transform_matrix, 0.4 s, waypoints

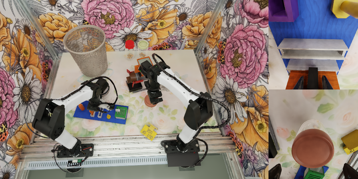R 254 -141 162, 0 -1 -100, -98 -19 0, 95. L 239 206 63, 5 19 -98, -98 19 -1, 29. Camera -155 -19 937, 51 -2 -86, -4 -100 0
right matrix: 0.194 -0.981 -0.002 0.254 -0.981 -0.194 -0.006 -0.141 0.005 0.003 -1.000 0.162; gripper: 0.095
left matrix: -0.181 -0.982 0.047 0.239 -0.964 0.187 0.188 0.206 -0.193 -0.011 -0.981 0.063; gripper: 0.029

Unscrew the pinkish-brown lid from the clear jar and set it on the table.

right matrix: 0.194 -0.981 0.001 0.254 -0.981 -0.194 0.001 -0.141 -0.001 -0.001 -1.000 0.162
left matrix: -0.178 -0.983 0.044 0.235 -0.966 0.183 0.180 0.193 -0.185 -0.010 -0.983 0.101; gripper: 0.034
